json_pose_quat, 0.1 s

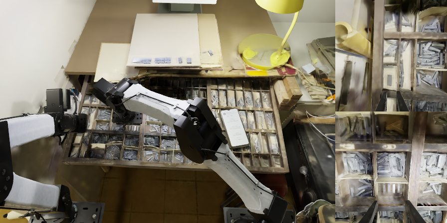R 337 136 48, 32 1 -95, 0 -100 -1, 39. L 317 332 53, 54 11 -83, 3 -99 -12, 15. Camera -104 -12 736, 58 1 -82, 3 -100 1
{"right": {"position": [0.337, 0.136, 0.048], "rotation": [0.003, -0.987, 0.000, -0.161], "gripper": 0.039}, "left": {"position": [0.317, 0.332, 0.053], "rotation": [0.060, -0.957, 0.001, -0.283], "gripper": 0.015}}

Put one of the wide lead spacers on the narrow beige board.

{"right": {"position": [0.338, 0.134, 0.038], "rotation": [-0.004, -0.988, -0.001, -0.157], "gripper": 0.038}, "left": {"position": [0.316, 0.332, 0.052], "rotation": [0.058, -0.958, 0.003, -0.282]}}
